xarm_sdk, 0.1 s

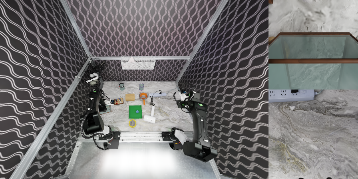R 239 -350 229, 57 -1 -82, 0 -100 1, 26. L 233 371 136, -1 0 -100, -96 -30 1, 79. Camera -126 58 887, 63 1 -78, 1 -100 -1
right.set_servo_cartesian([239.4, -349.5, 228.9, 179.6, -34.8, 0.2])
right.set_gripper_position(238)
left.set_servo_cartesian([232.5, 370.8, 136.0, 179.7, 0.0, -72.8])
left.set_gripper_position(723)

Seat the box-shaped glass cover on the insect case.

right.set_servo_cartesian([239.2, -349.5, 228.8, 179.5, -34.8, 0.2])
right.set_gripper_position(240)
left.set_servo_cartesian([258.7, 355.3, 147.9, 180.2, -0.1, -71.2])
left.set_gripper_position(667)
